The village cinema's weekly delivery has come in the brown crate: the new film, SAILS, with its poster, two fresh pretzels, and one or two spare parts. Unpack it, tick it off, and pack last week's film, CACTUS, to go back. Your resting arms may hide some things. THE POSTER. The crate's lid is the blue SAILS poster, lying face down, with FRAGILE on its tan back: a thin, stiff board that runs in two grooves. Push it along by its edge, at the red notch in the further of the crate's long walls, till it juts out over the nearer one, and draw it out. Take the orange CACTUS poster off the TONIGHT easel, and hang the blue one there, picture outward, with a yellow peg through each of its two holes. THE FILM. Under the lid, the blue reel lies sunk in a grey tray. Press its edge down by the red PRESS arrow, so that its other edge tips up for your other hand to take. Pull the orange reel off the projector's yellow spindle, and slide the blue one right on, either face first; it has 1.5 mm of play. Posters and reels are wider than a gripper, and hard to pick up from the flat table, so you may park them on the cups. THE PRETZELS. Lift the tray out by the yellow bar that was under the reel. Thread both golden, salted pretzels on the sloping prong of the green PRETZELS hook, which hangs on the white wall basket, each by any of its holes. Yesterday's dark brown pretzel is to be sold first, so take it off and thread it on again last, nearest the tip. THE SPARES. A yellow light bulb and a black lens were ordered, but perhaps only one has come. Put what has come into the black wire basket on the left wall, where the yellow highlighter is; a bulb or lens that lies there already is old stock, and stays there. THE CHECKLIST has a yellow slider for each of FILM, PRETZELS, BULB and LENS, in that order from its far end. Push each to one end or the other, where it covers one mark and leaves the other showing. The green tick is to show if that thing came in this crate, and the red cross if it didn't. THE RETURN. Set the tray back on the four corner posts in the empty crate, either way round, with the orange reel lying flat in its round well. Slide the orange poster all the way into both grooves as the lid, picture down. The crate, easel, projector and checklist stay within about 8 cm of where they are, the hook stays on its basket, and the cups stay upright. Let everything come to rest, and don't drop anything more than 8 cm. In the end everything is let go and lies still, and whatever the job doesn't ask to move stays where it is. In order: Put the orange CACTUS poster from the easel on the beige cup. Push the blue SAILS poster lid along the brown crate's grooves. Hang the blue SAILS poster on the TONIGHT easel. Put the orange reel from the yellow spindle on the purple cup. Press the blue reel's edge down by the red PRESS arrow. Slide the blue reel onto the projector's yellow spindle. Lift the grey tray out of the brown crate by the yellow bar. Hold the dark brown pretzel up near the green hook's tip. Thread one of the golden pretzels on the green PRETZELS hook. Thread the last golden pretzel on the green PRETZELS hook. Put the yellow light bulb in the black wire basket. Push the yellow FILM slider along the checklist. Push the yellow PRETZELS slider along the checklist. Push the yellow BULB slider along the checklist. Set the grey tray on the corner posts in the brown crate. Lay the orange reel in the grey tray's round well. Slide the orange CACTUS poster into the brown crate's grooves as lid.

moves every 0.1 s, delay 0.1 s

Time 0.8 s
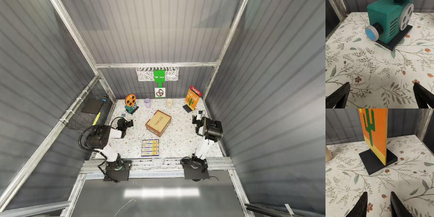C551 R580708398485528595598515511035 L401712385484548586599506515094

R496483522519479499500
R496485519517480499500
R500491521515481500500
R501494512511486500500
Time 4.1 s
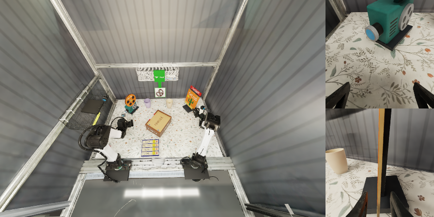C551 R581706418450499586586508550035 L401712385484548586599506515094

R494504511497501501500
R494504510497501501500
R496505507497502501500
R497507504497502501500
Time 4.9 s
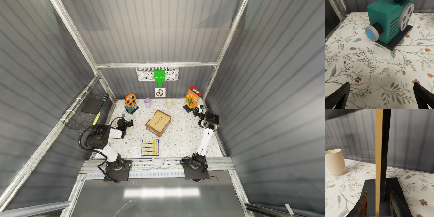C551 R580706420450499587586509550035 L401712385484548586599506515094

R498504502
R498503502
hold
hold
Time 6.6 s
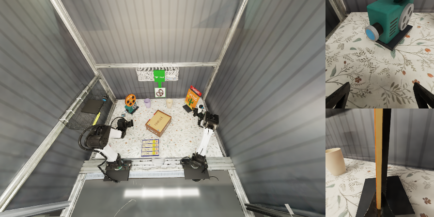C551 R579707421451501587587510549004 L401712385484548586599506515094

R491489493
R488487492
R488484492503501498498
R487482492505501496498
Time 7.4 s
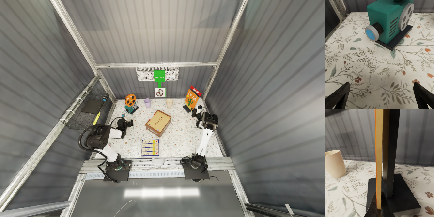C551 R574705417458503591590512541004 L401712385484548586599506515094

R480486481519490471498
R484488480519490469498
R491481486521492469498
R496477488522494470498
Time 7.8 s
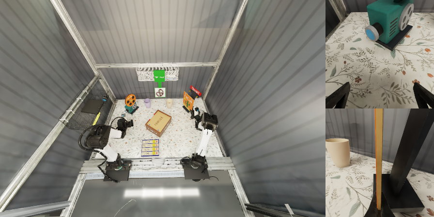C551 R570708413453505588587486547004 L401712385484548586599506515094

R498475489523495470498
R500475489523496470498
R500472491523497470498
R498471493523497469498
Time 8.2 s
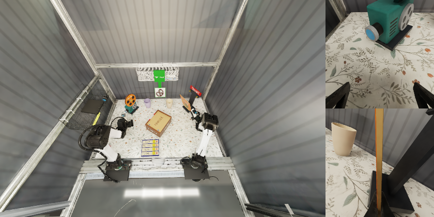C551 R571708411452506588579458546004 L401712385484548586599506515094

R495470497523498469498
R492471500522498469498
R488472504520499471498
R485471507518500472498
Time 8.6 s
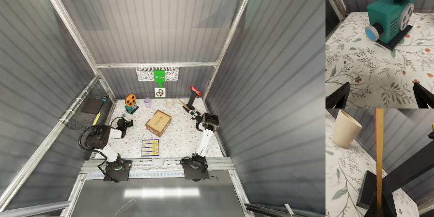C551 R571705411453505588565434538004 L401712385484548586599506515094

R478469511517499472498
R476467514517499472498
R475465517518499472498
R476463520518499473498
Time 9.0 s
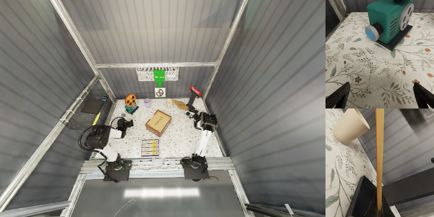C551 R563702415453506588542414529004 L401712385484548586599506515094

R475460520519499474498
R473458520519498476498
R477460516517499479498
R482463513515499482498
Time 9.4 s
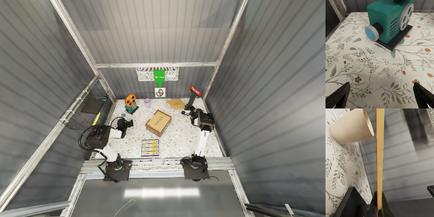C551 R554697422451506587520404518004 L401712385484548586599506515094

R487464511514500484498
R489463511514500486498
R487463511513500488498
R485463511513499490498
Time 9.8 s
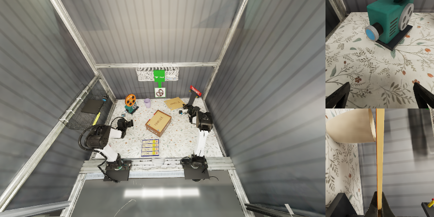C551 R551695425452508588506401512004 L401712385484548586599506515094

R485463512512499492498
R486463512512499494498
R484469514511498497498
R481476515509497499498
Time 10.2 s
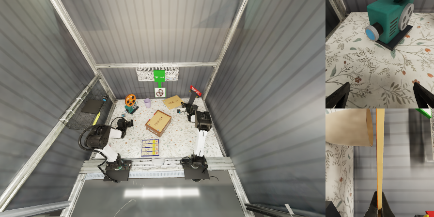C551 R546691429452506587500400506004 L401712385484548586599506515094

R481485516507497500498
R483495514504498501498
R487501511
R492496508
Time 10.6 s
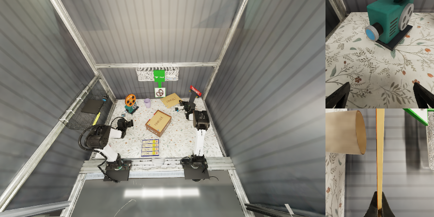C551 R541691433450503586499400503004 L401712385484548586599506515094

R494492507503499501498
R494489507504499501498
R493490508504499501498
R491493508503499501498
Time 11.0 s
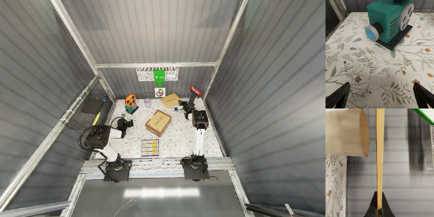C551 R540692435450503587499400503004 L401712385484548586599506515094

R490494507503499501498
R491493506503499501498
R494491504503499501498
R496489503503499501498
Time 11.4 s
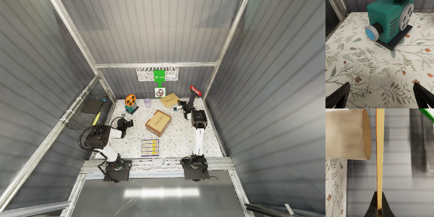C551 R538693437450503586499400503004 L401712385484548586599506515094

R497488502504499501498
R497488502504499501498
R497488502504499501498
R497488502504499501498
R497488501504499501498
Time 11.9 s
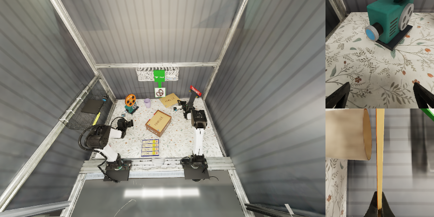C551 R538693437450503587499400503004 L401712385484548586599506515094

R497491500503499501498
R498493500
R499494500
R500495500
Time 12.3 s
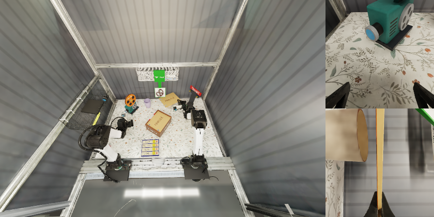C551 R537691438450501586499400501004 L401712385484548586599506515094

R500497500
hold
hold
hold
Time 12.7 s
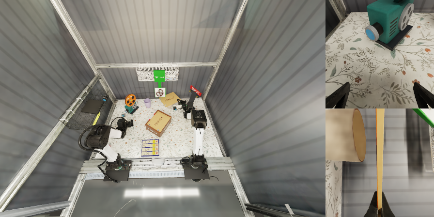C551 R537691438450500586500400500004 L401712385484548586599506515094

hold
R499505499
R499509499
R499511499
R499515499
R499516499
R499514499
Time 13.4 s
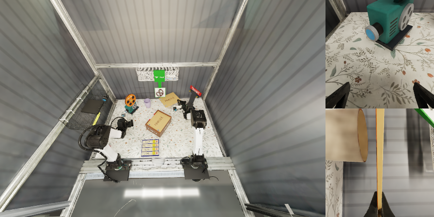C551 R537693438450500586500400499004 L401712385484548586599506515094

R499514499
R499513499
R499513499
R499510499
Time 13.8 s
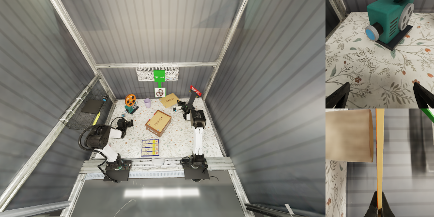C551 R537696437450500586500400500004 L401712385484548586599506515094

R500507499
R500505499
R500504499
R500505499
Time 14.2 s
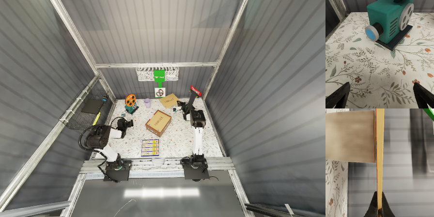C551 R537696437450499586500400499004 L401712385484548586599506515094

R500505499
R500505499
R500505499
R500505499
R500504499
R500502499
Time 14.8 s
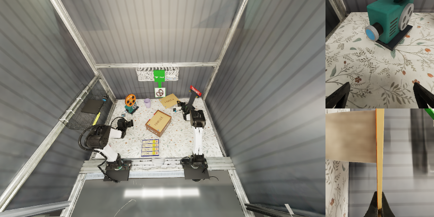C551 R537697437450500586500400500004 L401712385484548586599506515094

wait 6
R500501500500499500534
R500502500500499500534
R500502500499500500522
R500503500
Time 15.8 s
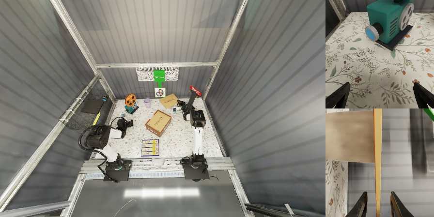C551 R537696437450499586500400499036 L401712385484548586599506515094

R500504500
R500504500
R505503492497500500500 L513497501496497493460
R509503485495501500500 L527493501493495486460
R513501478494502500500 L538487503491492480460
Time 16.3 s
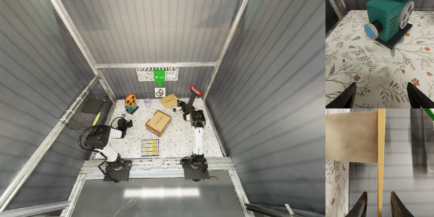C551 R537701435449503586500400503036 L404713385486552584599502515055

R514488478497502500500 L539482504490489477460
R515474476499501500500 L536486500487487475460
R514471473499499500500 L534493495484487475474
R507466467499495500500 L530497492484487477491
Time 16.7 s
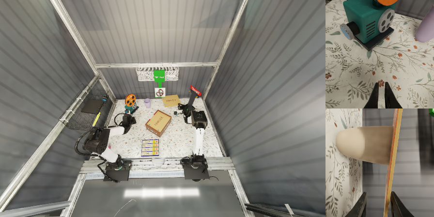C551 R541702426451509587500401510036 L419706388494560579596481522000

R502462465500492500500 L528496491486488479500
R498461467501491500500 L524494492488490482500
R499458468502492500508 L526493494489491483500
R500459468502493500508 L528491496489492482500
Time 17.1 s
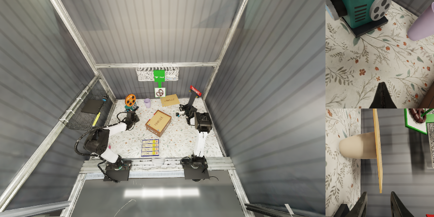C551 R541693416445509583501401511039 L428704388499569572588467533000

R502461469502494499505 L528491497490493483500
R503460470503494499500 L529494496489493483500
R503461469503494499500 L529497495488493483500
R502463469502495499500 L529499495487493484500
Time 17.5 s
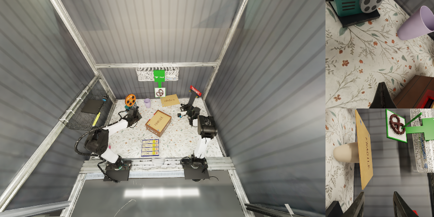C551 R542681407441506581501400509044 L437699389507573568579454541000

R502462468503495499500 L530498496487493484500
R502462468503495499500 L530497496488493483500
R503464468503495498500 L530497495488494483500
R502477477501496499500 L533494497488494482500
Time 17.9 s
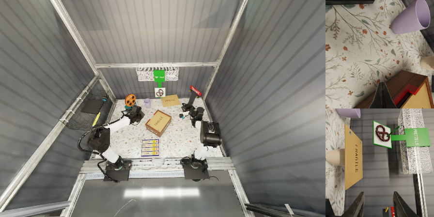C551 R543668398438502579501400504044 L446696389515576563568446549000

R500490486500497499500 L538490500488494481500
R499501493 L542487502488494480500
R500504496 L542488500489494480500
R501502496 L529494497490495485500
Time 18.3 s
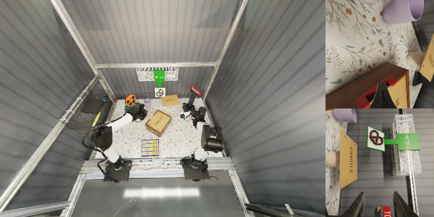C551 R543665396437502577501400502044 L458691392527576559553437557000

R501502497 L521509495490496489500
R501501497 L515519496491497492500
R501498498 L513522497492498493500
R501496498 L512520498494499495500
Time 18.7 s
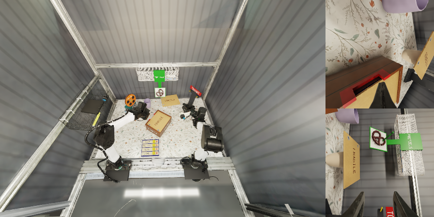C551 R543667395436504577500400505044 L463694391531578555545437564000

R501495498 L509517498496500497500
R500497499 L507517498496500499500
L505515497496501500500
L504515496496501500500
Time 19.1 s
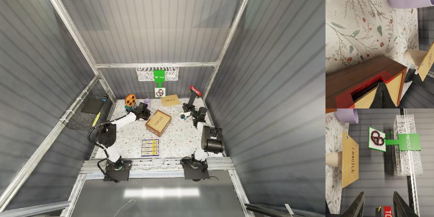C551 R543665395436503577500400504044 L464697391532578553544438565000

L504515496496501500500
L504516496496501501500
L504518496495501501500
L503516495496501501500
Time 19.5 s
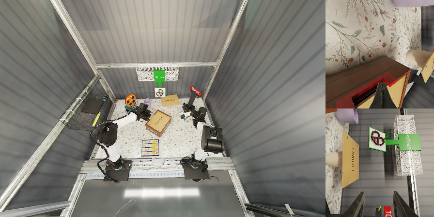C551 R543665395436503577500400504044 L464699391531579552544439566000

L503511496497501500500
L503507496
L503507496
L503508495
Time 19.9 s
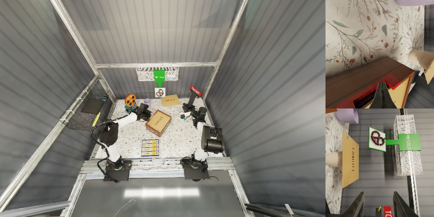C551 R543665395436503577500400504044 L465700391531580552544440566000

L503508495
L502507496
L501506497
L500504498
L500502499
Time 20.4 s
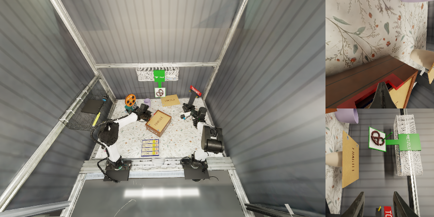C551 R543665395436503577500400504044 L465702390532580550544441567000

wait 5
L502500498
L503501497
L507501494
L510501492
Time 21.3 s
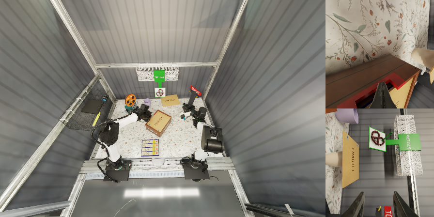C551 R543665395436503577500400504044 L467702389533581549545441567000

L512501491
L512500491
L517501488
L523501482499500500500
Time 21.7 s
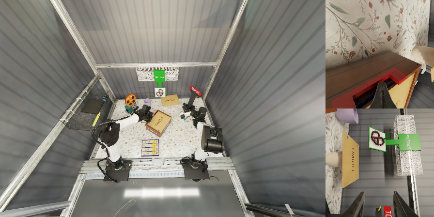C551 R543665395436503577500400504044 L470702388531580551544440567000

L528503477
L526503478
L521503481
L518503483498497501500
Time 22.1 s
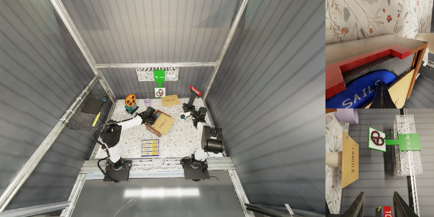C551 R543665395436503577500400503044 L481702381535580549545440566000

L519503483498497502500
L520503484499497502500
L513503489499498502500
L506503494
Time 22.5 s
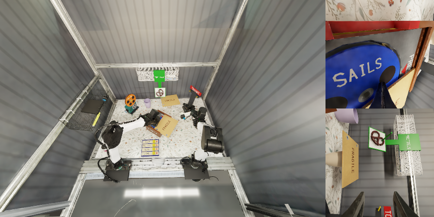C551 R543665395436503577500400503044 L488702376534580550545440566000

L493499496496498504500
L486495495494497506500
L490478501499493504500
L496462508505490501500
